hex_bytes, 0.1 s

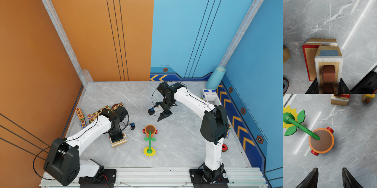R 90 731 431, -43 88 -21, -51 -5 86, 41. L -151 784 324, -1 100 2, 38 3 -92, 31. Camera 871, -1 76 65, 100 1 0

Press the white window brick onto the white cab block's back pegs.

80080080080080080090F7FE8047FE800800800FFF
